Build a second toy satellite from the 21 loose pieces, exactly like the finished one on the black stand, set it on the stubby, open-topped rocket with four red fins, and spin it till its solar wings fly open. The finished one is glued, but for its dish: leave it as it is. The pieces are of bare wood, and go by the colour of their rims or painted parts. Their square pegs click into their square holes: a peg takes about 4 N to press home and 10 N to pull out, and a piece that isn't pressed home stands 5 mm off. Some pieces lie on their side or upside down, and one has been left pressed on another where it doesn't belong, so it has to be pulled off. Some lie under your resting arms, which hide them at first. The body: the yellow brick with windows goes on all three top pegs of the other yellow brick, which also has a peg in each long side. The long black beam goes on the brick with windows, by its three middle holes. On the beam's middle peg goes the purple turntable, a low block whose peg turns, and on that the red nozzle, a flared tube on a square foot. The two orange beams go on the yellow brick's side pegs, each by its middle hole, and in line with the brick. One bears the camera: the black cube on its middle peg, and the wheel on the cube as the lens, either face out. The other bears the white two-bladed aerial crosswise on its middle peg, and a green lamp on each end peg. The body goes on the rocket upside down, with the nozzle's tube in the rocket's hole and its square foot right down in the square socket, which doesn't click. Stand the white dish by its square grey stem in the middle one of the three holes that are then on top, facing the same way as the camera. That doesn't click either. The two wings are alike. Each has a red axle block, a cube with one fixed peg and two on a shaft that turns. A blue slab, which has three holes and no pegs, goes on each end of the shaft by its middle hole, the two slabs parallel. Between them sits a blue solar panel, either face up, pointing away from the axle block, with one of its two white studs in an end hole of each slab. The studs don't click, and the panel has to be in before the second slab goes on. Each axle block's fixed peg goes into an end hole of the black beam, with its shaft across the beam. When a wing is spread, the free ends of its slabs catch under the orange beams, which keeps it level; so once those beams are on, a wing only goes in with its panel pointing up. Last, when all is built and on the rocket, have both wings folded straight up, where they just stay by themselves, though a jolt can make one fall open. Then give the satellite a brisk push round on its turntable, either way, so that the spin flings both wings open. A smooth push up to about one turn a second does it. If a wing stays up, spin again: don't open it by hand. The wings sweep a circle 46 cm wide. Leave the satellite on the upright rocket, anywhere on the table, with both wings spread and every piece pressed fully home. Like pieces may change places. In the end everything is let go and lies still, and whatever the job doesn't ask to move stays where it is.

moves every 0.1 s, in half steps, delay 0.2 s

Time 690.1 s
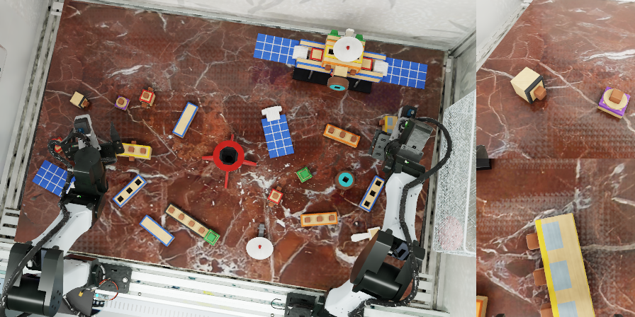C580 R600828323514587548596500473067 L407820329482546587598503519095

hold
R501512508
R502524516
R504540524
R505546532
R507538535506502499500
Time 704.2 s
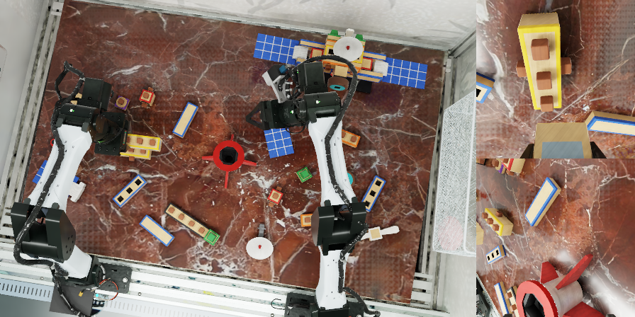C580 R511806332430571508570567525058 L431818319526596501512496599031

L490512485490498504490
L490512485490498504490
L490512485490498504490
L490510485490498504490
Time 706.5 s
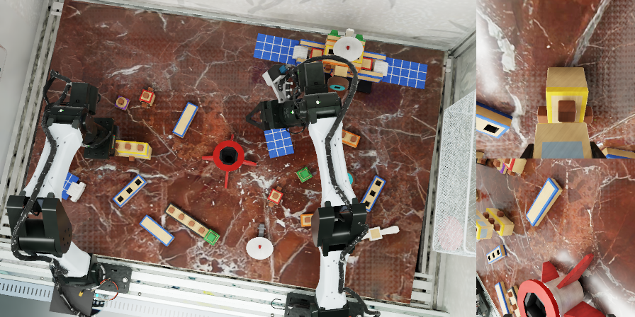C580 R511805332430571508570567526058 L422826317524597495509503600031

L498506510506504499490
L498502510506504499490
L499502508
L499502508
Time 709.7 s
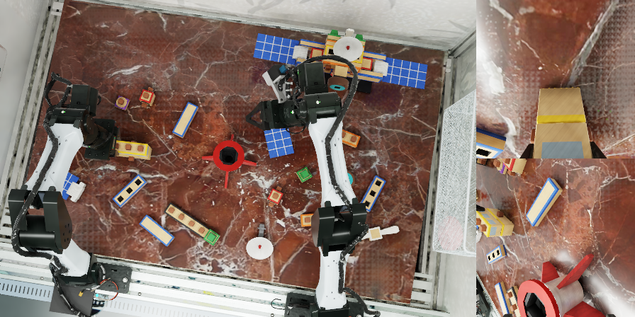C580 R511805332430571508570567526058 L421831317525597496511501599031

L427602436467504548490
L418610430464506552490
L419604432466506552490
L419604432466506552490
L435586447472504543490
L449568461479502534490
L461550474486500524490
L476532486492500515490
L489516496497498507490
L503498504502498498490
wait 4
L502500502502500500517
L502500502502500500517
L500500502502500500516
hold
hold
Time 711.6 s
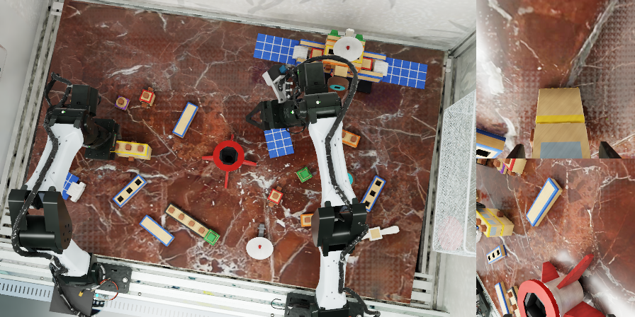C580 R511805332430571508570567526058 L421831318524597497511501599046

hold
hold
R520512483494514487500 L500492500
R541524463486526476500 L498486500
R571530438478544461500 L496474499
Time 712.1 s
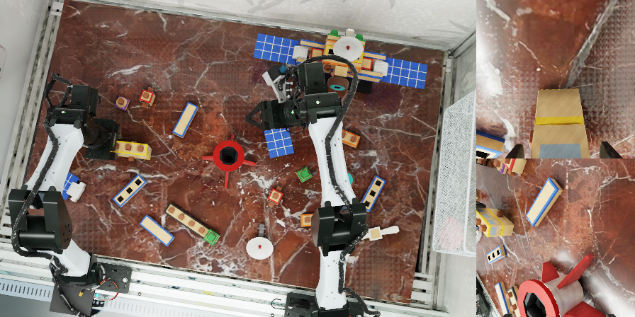C580 R511806331430571508570567525058 L421831318524597497511501599047

R591524433480556450500 L491462497498500500500
R608526427481568442500 L490446500
R616530425480574438500 L486434504
R618538425484576436500 L484434500
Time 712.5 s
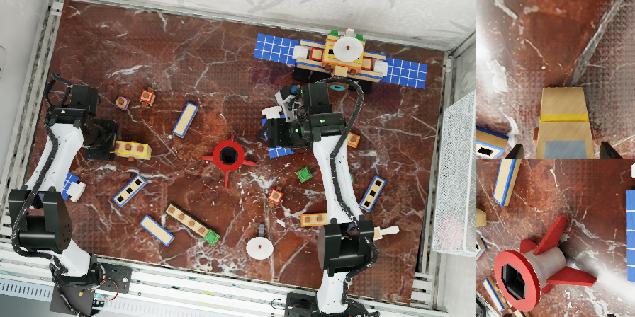C580 R522810316446584510584554500058 L421829317524597495511502599047

R620542423486578433500 L485434494
R625544418492582432500 L489446494
R629538417497584432500 L493460493
R631534417505584430500 L495470495
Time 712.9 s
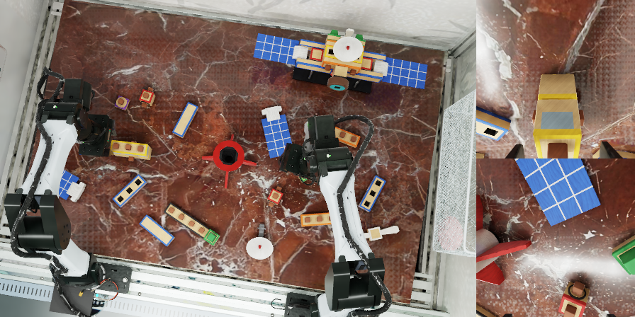C580 R537815300477596514590527466058 L419823318524597495510502599047

R633530417511584429500 L495476497
R633528417518582430500 L496476501
R635524416523582430500 L496476501
R635520416529580429500 L496478503
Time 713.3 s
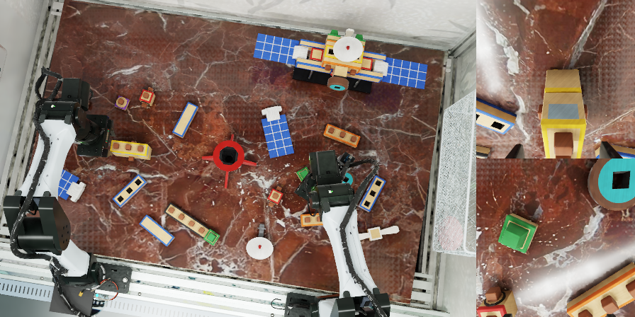C580 R554822283512598516575501434058 L419822317524597494511504599047

R637514416535580428500 L496484503
R620510427538572431500 L498492502
R606504437541564435500
R577500462536548446500
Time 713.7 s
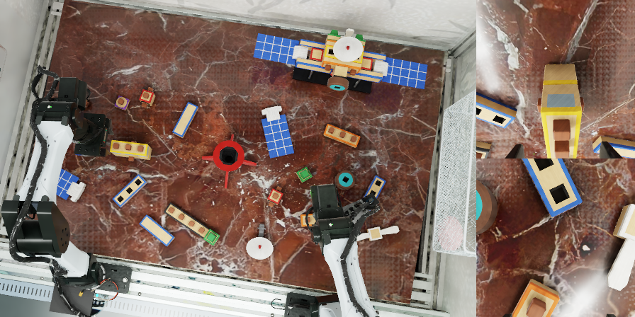C580 R571828266544588515547491412058 L418819318525597496511501599047

R555498477531536455500
R538492494523524466500
R530490499516518473500
R528490498509516478500
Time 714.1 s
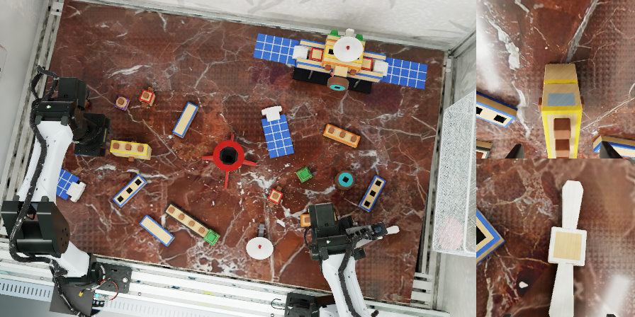C580 R578831260562577516528497404058 L418819318524597496511501599047

R527496494505514481500
R525496492501510482500
R521494493500508484500
R521492495498506484500
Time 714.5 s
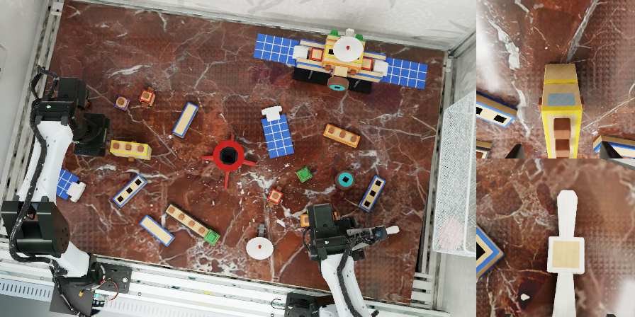C580 R579832260564575516524501403058 L418819318524597496511501599047

R521490493498506484500
R519490495497504482500
R519490493497504482500
R516492496498504484500
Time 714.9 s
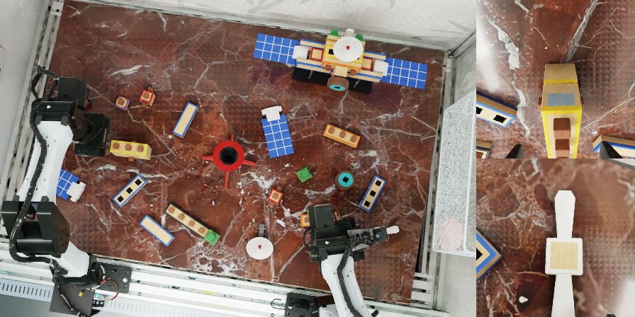C580 R580832260565575516523501403058 L418819318525597496511501599047

R512492496498502488500
R508494497499500492500
R504494499
hold
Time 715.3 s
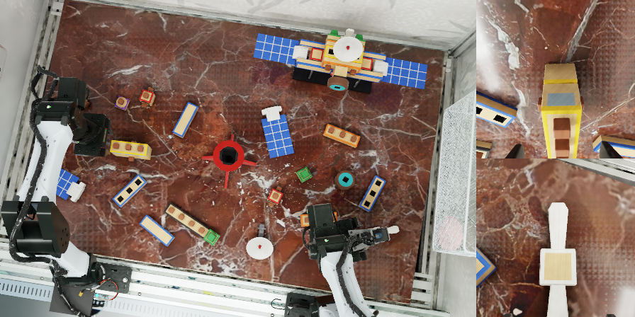C580 R582831260569571514521499402058 L418819318525597496511501599047

hold
hold
hold
R505508503
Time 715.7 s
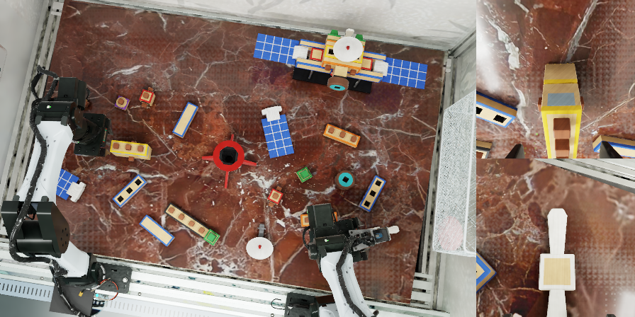C580 R582830260570570514521499402058 L418819318525597496511501599047

R513516506500500502500
R521526507
R528532510501502504500
R526536514
R525534518
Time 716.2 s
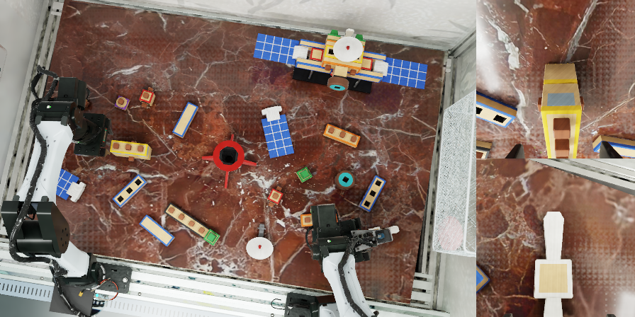C580 R585833259571569512519498402058 L418819318525597496511501599047

R519532521503496504500
R518532522503494506500
R513528520503494506500
R509524519505494505500
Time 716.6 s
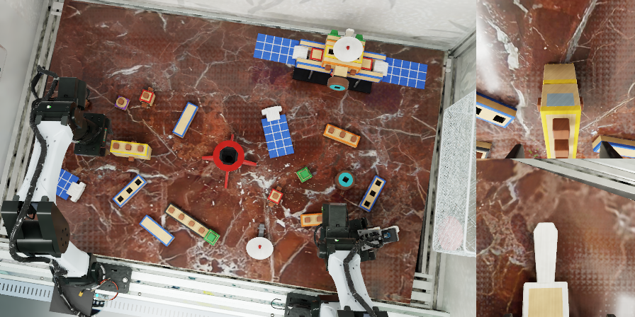C580 R590837260572569511518497402058 L418819318525597496511501599047

R503516518505494505500
R498512514503496508500
R498510512503498508490
R495510509501498508490
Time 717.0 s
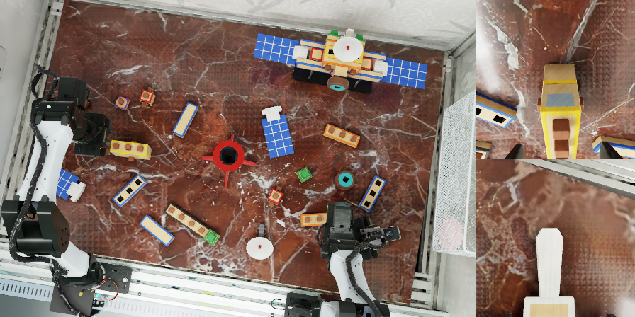C580 R592839261572569513519498402058 L418819318525597496511501599047

R495510509501498506494
R495510509501498506500
R497508509503498506500
R497504507
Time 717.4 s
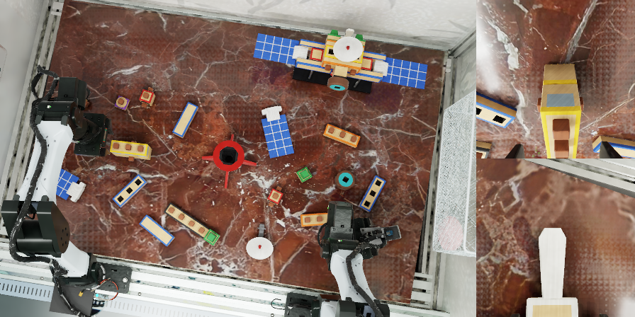C580 R591840261571569513520498402049 L418819318525597496511501599047

R499500504502500502492
R498500502500500500492
hold
hold
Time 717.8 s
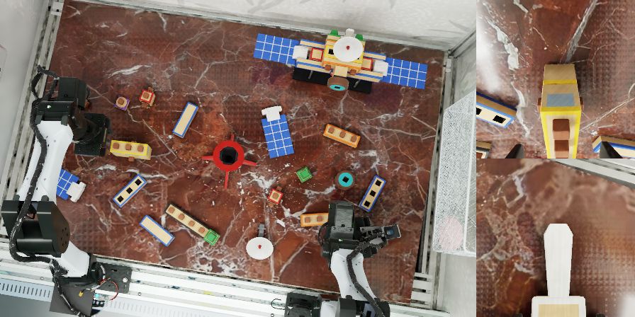C580 R591840262569571514520499402042 L418819318525597496511501599047

hold
hold
R502498500500500500460
R502498500500500500460
R500498500500500500470
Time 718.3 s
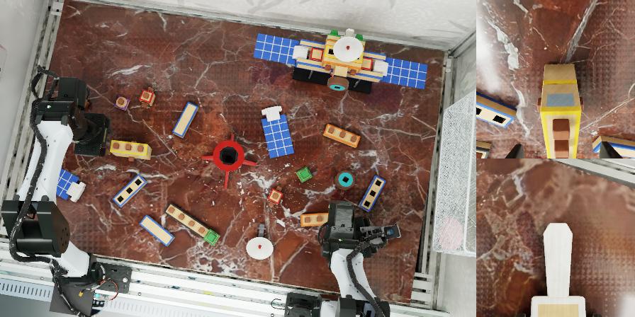C580 R591840262569571513520499402030 L418819318525597496511501599047

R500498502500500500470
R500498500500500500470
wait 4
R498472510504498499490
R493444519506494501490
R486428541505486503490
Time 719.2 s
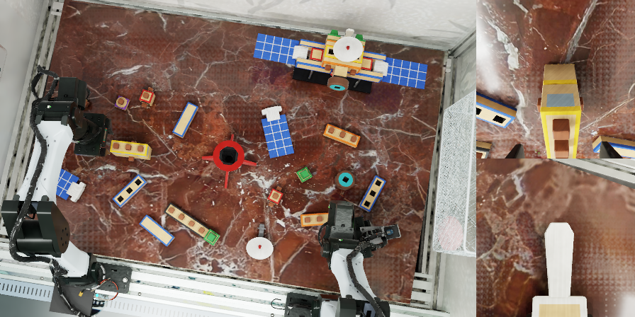C580 R591840262569571513520498402030 L418819318525597496511501599047

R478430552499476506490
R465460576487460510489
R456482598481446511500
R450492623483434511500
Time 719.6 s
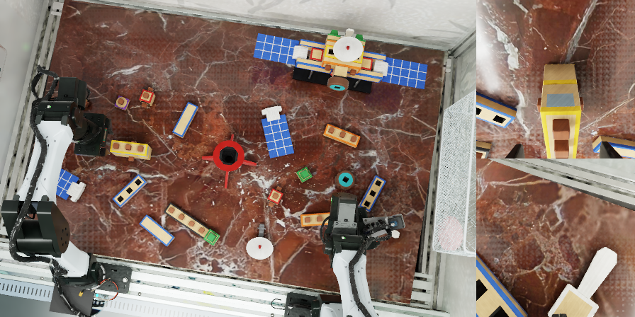C580 R589827272567570523528505404000 L418819318525597496511501599047

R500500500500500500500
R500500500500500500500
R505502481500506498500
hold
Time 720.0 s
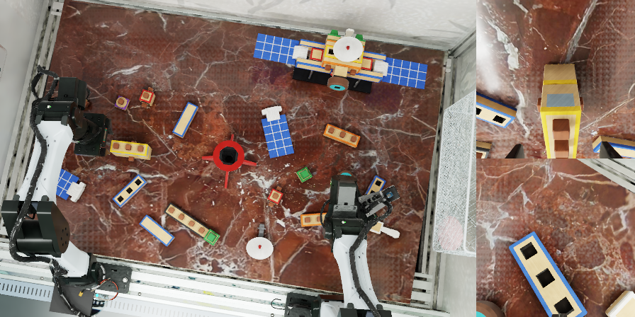C580 R586826280561574529542502409000 L418819318525597496511501599047

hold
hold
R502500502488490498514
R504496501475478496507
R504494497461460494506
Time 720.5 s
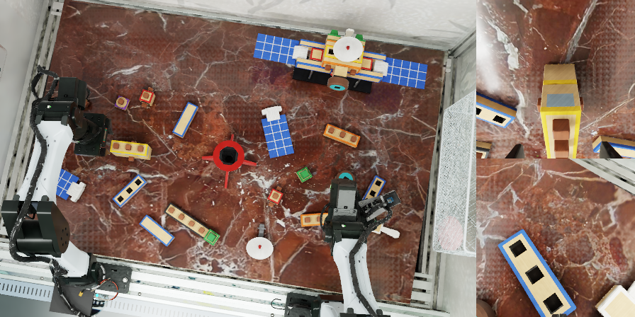C580 R586826280560574528542500409002 L418819318525597496511501599047

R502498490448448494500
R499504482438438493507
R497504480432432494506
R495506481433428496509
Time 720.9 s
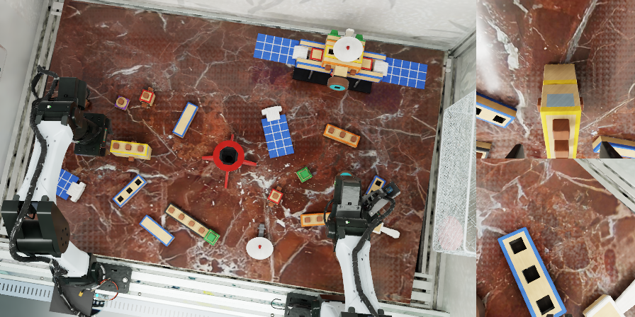C580 R587824280559577525559481421009 L418819318525597496511501599047

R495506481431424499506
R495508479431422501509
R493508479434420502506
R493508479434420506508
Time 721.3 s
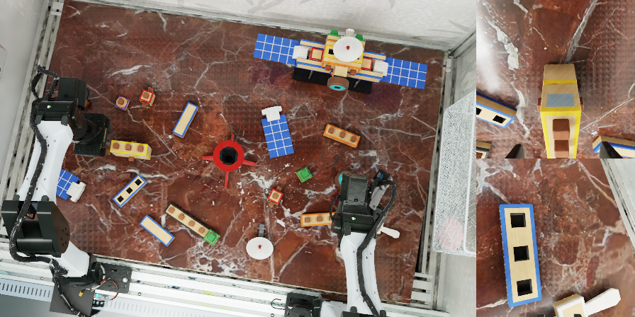C580 R588824277554582518579458455020 L418819318525597496511501599047

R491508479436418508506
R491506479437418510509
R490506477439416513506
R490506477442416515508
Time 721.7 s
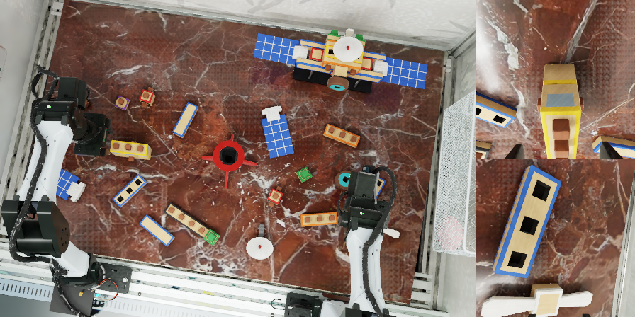C580 R588823275548587511588452500031 L418819318525597496511501599047

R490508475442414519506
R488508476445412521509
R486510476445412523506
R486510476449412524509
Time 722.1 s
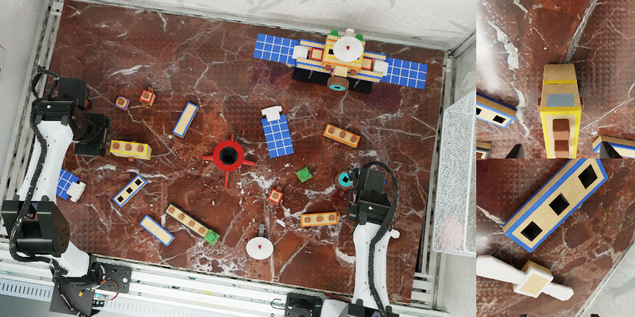C580 R589823273540592504581463545041 L418819318525597496511501599047

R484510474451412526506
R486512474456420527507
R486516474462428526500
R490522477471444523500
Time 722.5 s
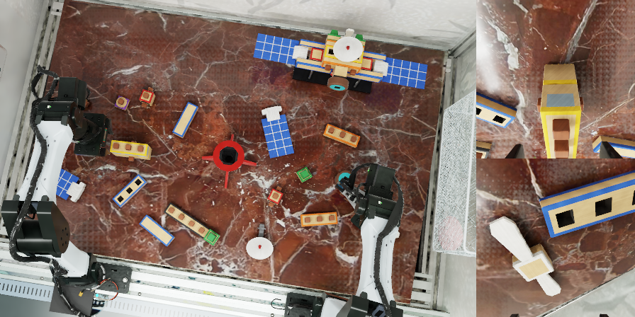C580 R589823271533594497558482580051 L418819318525597496511501599047

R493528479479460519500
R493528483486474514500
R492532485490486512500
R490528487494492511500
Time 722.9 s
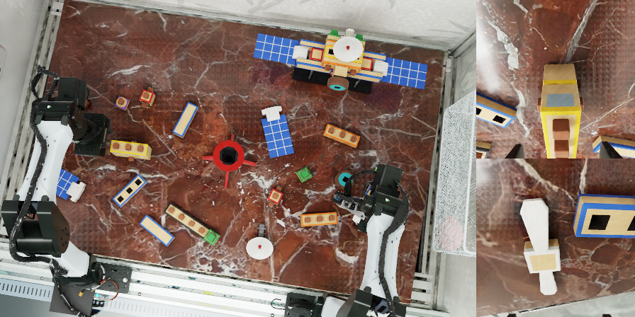C580 R590824270528596493540495592053 L418819318525597496511501599047

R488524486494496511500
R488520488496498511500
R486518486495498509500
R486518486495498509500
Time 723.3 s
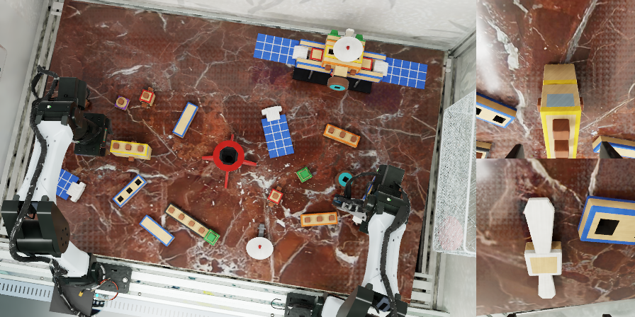C580 R591825270528596493537496593053 L418819318525597496511501599047

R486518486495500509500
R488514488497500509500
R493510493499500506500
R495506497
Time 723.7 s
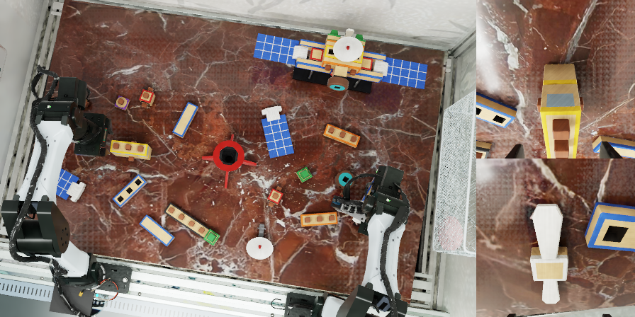C580 R590827268525596492537498593053 L418819318525597496511501599047

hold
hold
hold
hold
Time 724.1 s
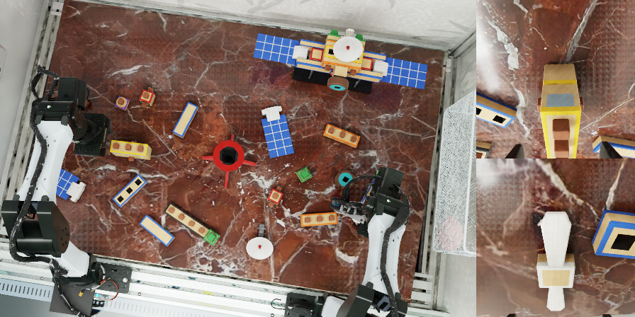C580 R589828268524597492537499593053 L418819318525597496511501599047

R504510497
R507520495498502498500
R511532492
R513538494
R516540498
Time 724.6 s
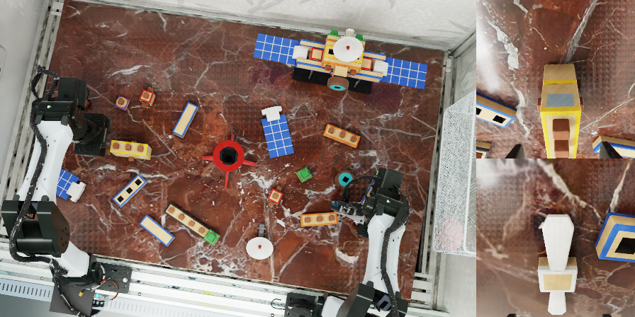C580 R589831267523597490537500593053 L418819318525597496511501599047

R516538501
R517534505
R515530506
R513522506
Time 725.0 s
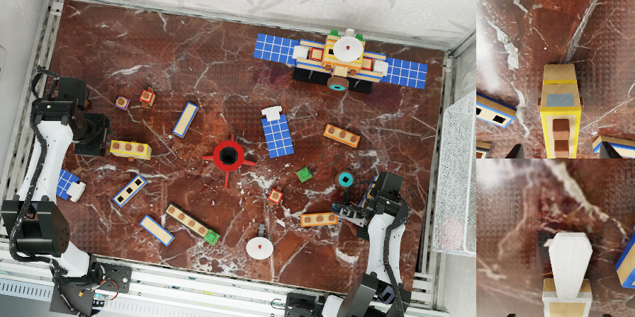C580 R591837265523597489538502593053 L418819318525597496511501599047

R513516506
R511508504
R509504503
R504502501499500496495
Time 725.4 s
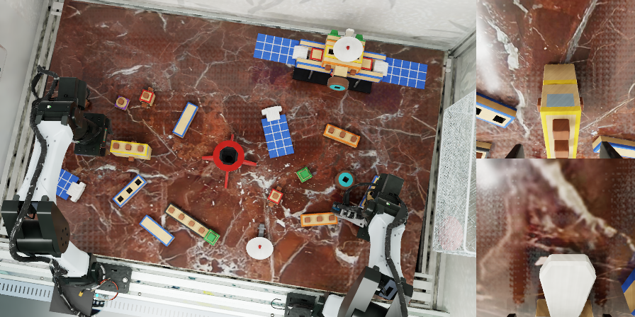C580 R592840266523597490538500593053 L418819318525597496511501599047

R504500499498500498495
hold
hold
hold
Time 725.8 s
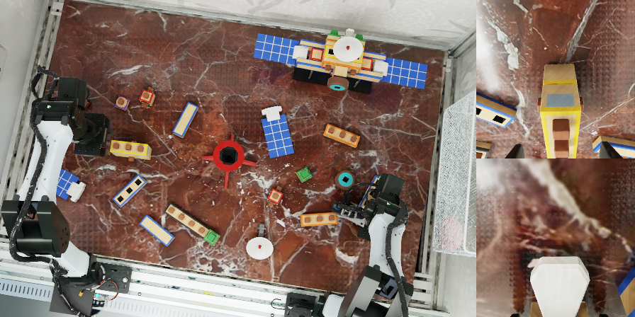C580 R592841266523597491537500593049 L418819318525597496511501599047

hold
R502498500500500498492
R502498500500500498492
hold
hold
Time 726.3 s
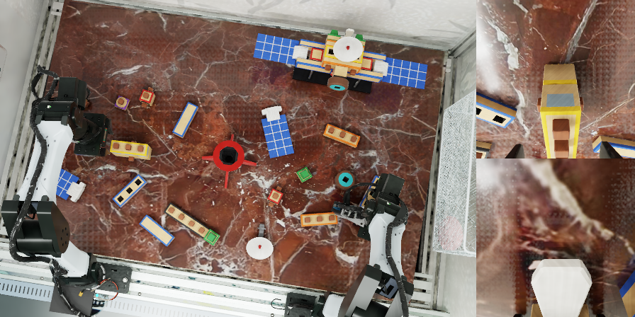C580 R592841266523597490537500593042 L418819318525597496511501599047

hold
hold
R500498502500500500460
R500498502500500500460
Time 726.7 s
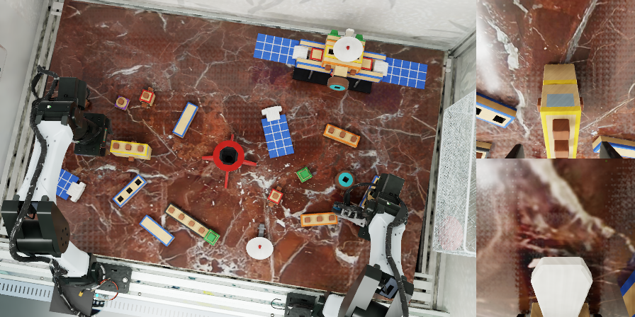C580 R592841266524597490537500593042 L418819318525597496511501599047

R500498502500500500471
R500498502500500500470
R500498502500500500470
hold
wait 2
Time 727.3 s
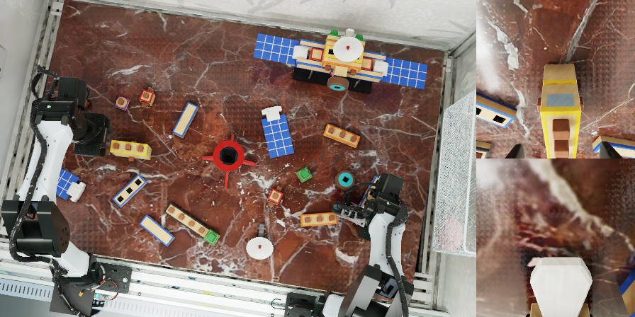C580 R593841266524597490537500593031 L418819318525597496511501599047

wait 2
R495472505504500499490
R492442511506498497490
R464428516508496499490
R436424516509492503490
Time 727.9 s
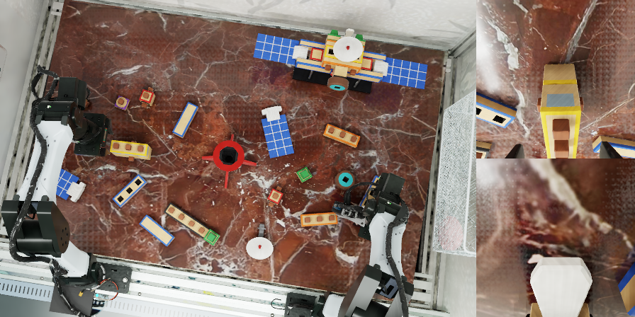C580 R592839266524597490537501593031 L418819318525597496511501599047

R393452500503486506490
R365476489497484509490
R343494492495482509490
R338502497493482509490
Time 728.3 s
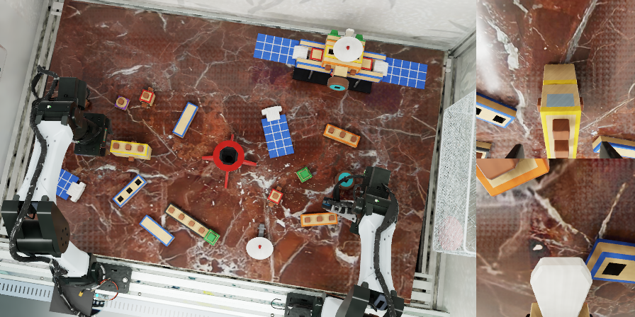C580 R579829271526597497526496596031 L418819318525597496511501599047

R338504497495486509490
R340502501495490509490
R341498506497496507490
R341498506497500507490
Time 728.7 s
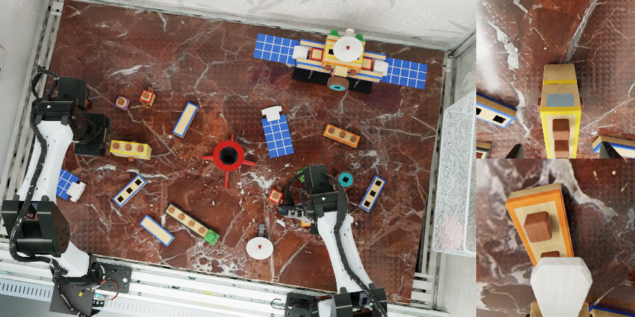C580 R553829272524597498509499600031 L418819318525597496511501599047

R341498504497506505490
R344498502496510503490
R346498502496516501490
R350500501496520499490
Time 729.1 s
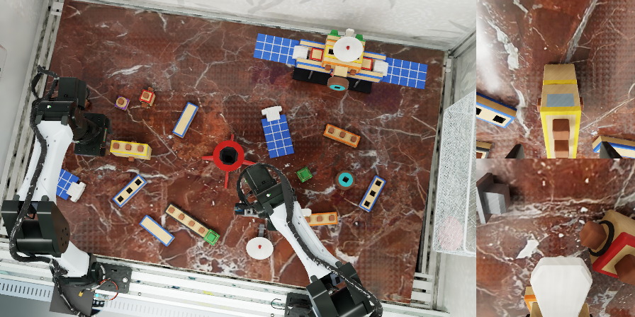C580 R525828276524597500502499600031 L418819318525597496511501599047

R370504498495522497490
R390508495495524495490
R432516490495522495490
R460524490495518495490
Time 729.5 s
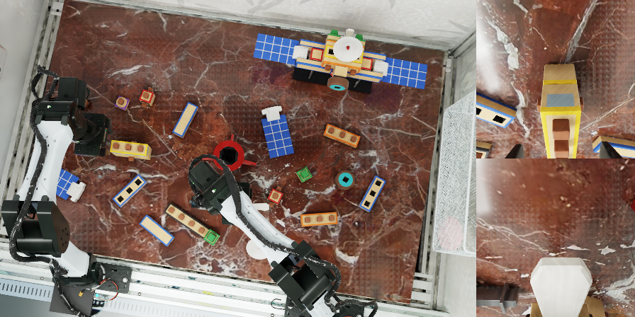C580 R501829279524597501506498600031 L418819318525597496511501599047

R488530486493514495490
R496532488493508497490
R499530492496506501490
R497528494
